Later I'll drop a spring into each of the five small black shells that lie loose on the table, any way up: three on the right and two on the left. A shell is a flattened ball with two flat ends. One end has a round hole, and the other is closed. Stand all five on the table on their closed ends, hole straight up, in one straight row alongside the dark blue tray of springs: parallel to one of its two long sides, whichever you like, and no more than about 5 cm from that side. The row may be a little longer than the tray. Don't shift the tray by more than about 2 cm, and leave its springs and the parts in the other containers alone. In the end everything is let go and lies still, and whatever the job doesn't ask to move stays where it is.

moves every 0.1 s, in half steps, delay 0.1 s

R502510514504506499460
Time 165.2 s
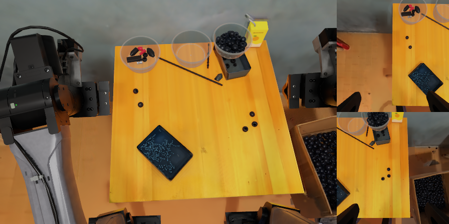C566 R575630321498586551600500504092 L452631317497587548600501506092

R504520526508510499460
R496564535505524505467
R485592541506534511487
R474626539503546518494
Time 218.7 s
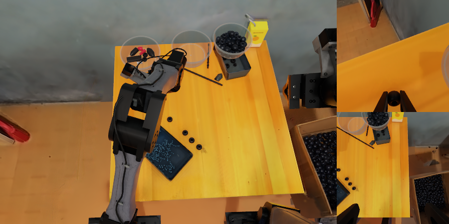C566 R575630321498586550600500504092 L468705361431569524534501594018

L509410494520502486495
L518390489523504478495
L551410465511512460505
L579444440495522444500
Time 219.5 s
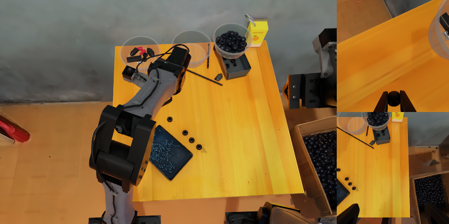C566 R575630321498586550600500504092 L483692348463588529546490589018

L627524387458550434500
L607556392453546449500
L577558426462534466500
L553548454472524478500
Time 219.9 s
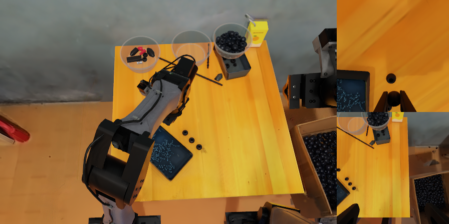C566 R575630321498586550600500504092 L500695333494599514561492579018

L530532473482514487500
L519516483490510491500
L516502487497508492500
L514500489497506492500
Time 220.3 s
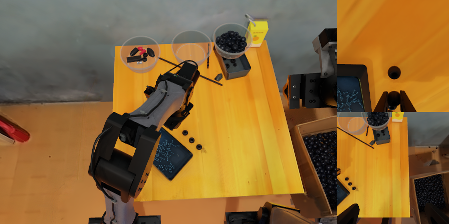C566 R575630321498586550600500504092 L503700330498600506565497576018

L512500490497506492500
L513500492497506492500
L509500492499504494500
L507500495
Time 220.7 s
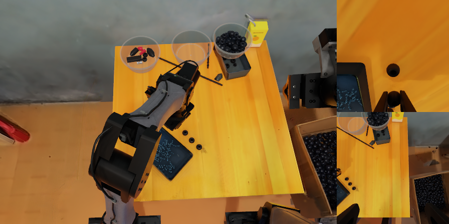C566 R575630321498586550600500504092 L504700329500600505567496575018

L503500495
hold
hold
L501494504
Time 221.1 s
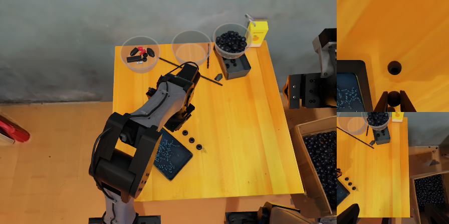C566 R575630321498586550600500504092 L505701328501600503567497574018

L501494506
L501494506
L501494506
L503492508
L503492508
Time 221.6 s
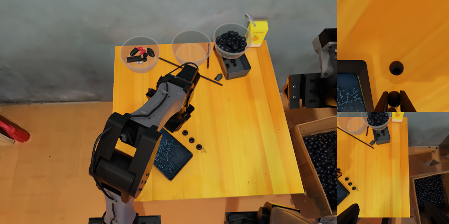C566 R575630321498586550600500504092 L504701328501600502567497574018

L501492508
L501494506
L501498504
hold
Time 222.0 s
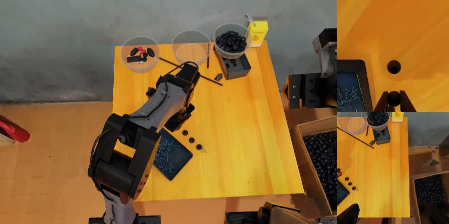C566 R575630321498586550600500504092 L505701328502600504567496574018

L500506502498500500500
L500510502
L500518500494500503500
L500524498492500503500
L500528498491500506500
L500532498491500506500
L500536498489500506500
L500536498489500506500
L500530500490500504500
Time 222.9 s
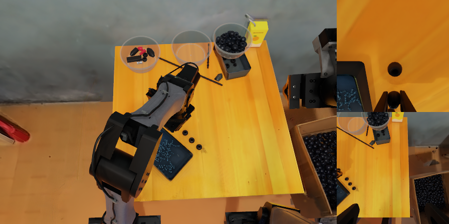C566 R575630321498586550600500504092 L505702328501600502567497574018

L502524502492500503500
L503520504
L501518504
L501518504
L501518504
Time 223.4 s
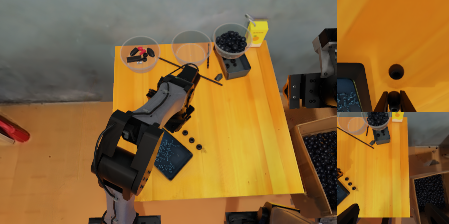C566 R575630321498586550600500504092 L504704328501600501567499574018

L500516500
L498510498
L499502496
L500500498
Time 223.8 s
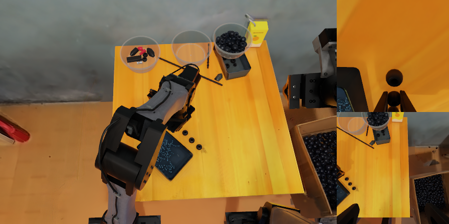C566 R575630321498586550600500504092 L505706328500600500567501574018

hold
L497500496
L497502494
L497502494
L497502494
L497502494
L497502494
L497502496
L497500494498500500522
L497496496498500500522
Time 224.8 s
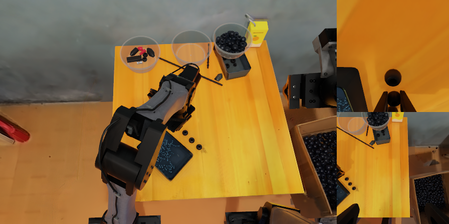C566 R575630321498586550600500504092 L505706329500600500567500574022

L497466496508500497514
L497434496519500491500
L497400496528500487500
L497374494534502484500
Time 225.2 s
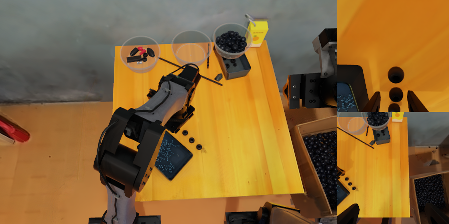C566 R575630321498586550600500504092 L504703328501600501567499574039

L485384492528508487500
L470412481519514493500
L444426467510526500540
L422422460509534503540
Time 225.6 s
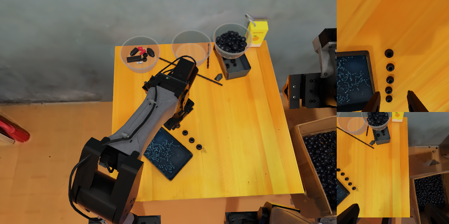C566 R575630321498586550600500504092 L503686327507599515570484570048

L405392463519544505533
L399372464527552505514
L396364461530556509507
L398364463533558513500
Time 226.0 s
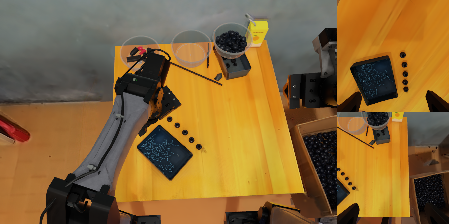C566 R575630321498586550600500504092 L488671323507597522581481556091

L403362466534560519500
L405362465537560524500
L407362467536556530500
L408364469536554534500
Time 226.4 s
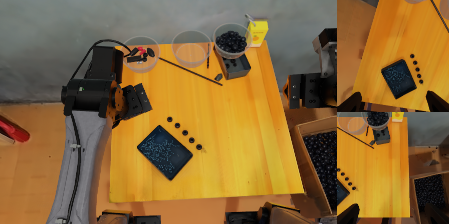C566 R575630321498586550600500504092 L470651318505594534593483534091

L420384481528548534500
L432406493523542531500
L456434501516534524500
L469458509513526518500
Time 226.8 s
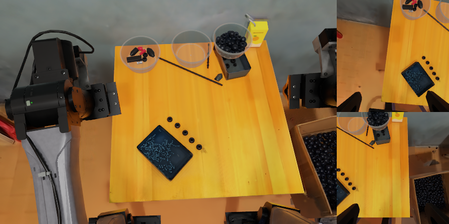C566 R575630321498586550600500504092 L455635315497590544599495516091

L488474512510520510500
L496478511511514506500
L500476512513508502500
L500476512514504502500
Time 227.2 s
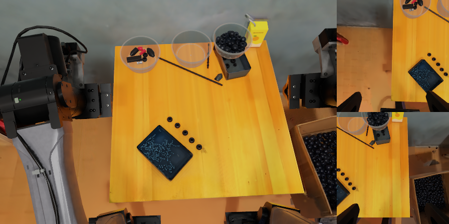C566 R575630321498586550600500504092 L453633315496590543600501507091

L500476512514504500500
L498478513514502500500
L498478513514502500500
L500482512513502502500
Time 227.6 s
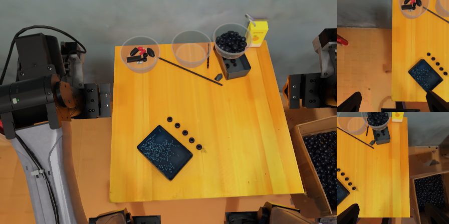C566 R575630321498586550600500504092 L453633315497590544600500506091

L500484510511500502500
L499484508511500502500
L499486506509500503500
L501490504506500501500
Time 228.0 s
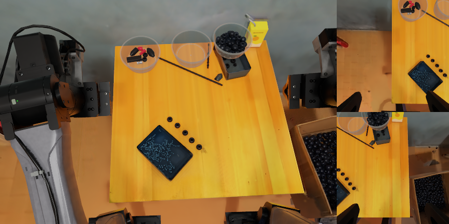C566 R575630321498586550600500504092 L452631316497589546600500505091

L500494502
hold
hold
hold
